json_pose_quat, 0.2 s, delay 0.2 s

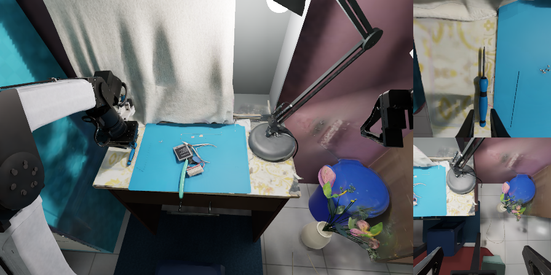R 273 -270 321, 47 1 -88, 0 -100 -1, 95. L 411 272 43, 13 0 -99, 3 -100 0, 20. Camera 62 -7 570, 59 7 -80, 7 -100 -3
{"right": {"position": [0.273, -0.270, 0.321], "rotation": [0.006, -0.971, 0.000, -0.240], "gripper": 0.095}, "left": {"position": [0.411, 0.272, 0.043], "rotation": [0.001, -0.998, -0.016, -0.066], "gripper": 0.020}}

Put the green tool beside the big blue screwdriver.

{"left": {"position": [0.379, 0.219, 0.106], "rotation": [-0.003, -0.998, -0.015, -0.063]}}
